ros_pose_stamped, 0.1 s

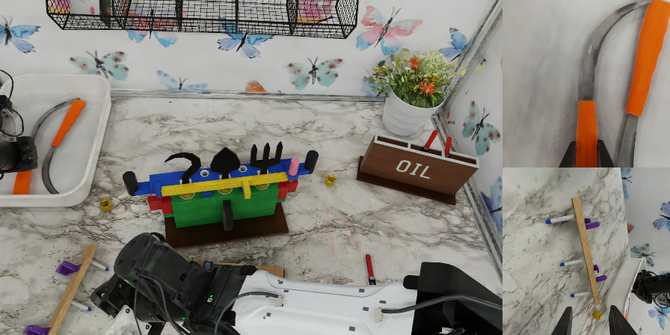R 184 171 111, 17 77 -62, 32 55 77, 34. L 521 427 30, 63 8 -77, 14 -99 1, 19. Camera 1 -4 698, 59 -7 -80, -3 -100 6
right_pose: {position: {x: 0.1840, y: 0.1710, z: 0.1108}, orientation: {x: 0.187, y: 0.880, z: 0.437, w: 0.005}}
right_gripper: {position: 0.0341}
left_pose: {position: {x: 0.5212, y: 0.4267, z: 0.0303}, orientation: {x: -0.939, y: -0.069, z: -0.337, w: 0.018}}
left_gripper: {position: 0.0188}

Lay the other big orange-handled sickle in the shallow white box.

right_pose: {position: {x: 0.1724, y: 0.1928, z: 0.0934}, orientation: {x: 0.144, y: 0.909, z: 0.390, w: 0.009}}
left_pose: {position: {x: 0.5158, y: 0.4298, z: 0.0274}, orientation: {x: -0.939, y: -0.071, z: -0.335, w: 0.022}}
left_gripper: {position: 0.0000}
